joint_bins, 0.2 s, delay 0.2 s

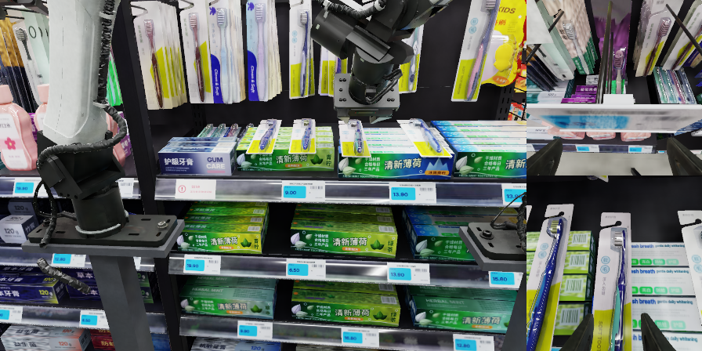R joints 57 84 47 -25 36 48, 259 -80 101, 71 1 -70, 0 -100 -2, 42. L joints 74 68 79 -76 52 61, 190 478 306, 83 2 -55, 1 -100 -2, 94. Camera -427 1 281, 91 14 -40, 13 -99 -5

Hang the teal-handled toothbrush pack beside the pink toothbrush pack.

128 129 128 128 128 128 113 128 128 128 128 128 128 255
